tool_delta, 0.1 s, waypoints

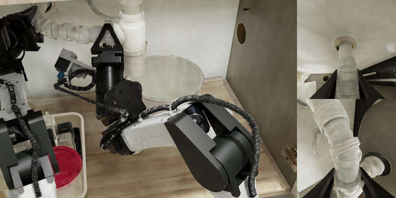R -92 367 647, -5 -55 83, 6 -83 -55, 54. L -307 404 816, 29 -17 94, -22 -97 -11, 40. Camera 772, 0 65 76, 100 0 0

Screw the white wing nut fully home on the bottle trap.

R498501503497500499459 L500500500500499501460
